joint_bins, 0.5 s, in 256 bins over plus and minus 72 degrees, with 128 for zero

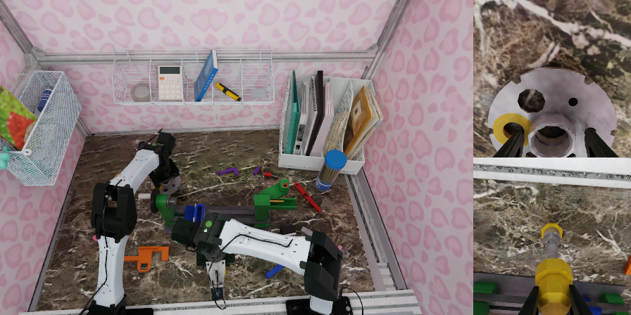R joints 67 103 90 -76 1 -115, 132 1 136, 1 0 -100, -5 100 0, 28. L joints -14 136 114 -59 -8 -47, 484 208 23, 16 10 -98, 54 -84 0, 57. Camera -88 -45 979, 57 -3 -82, -5 -100 0

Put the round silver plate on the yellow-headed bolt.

128 128 128 128 128 128 0 128 128 129 127 128 128 196
